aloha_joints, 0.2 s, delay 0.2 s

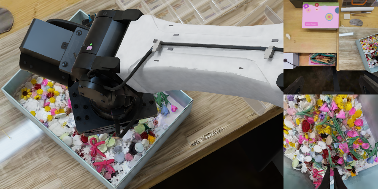R joints 39 110 76 -54 0 55, 278 -4 44, 3 3 -100, -28 -96 -4, 8. L joints 14 77 98 -84 6 11, 273 278 313, 46 2 -89, 2 -100 -1, 95. Camera 58 74 844, 27 -15 -95, -50 -87 0
[0.243, 1.344, 1.709, -1.470, 0.101, 0.196, 1.00, 0.677, 1.924, 1.331, -0.936, -0.008, 0.958, 0.08]

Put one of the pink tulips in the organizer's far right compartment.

[0.243, 1.344, 1.709, -1.470, 0.101, 0.196, 1.00, 0.676, 1.893, 1.326, -0.948, 0.003, 0.959, 0.04]
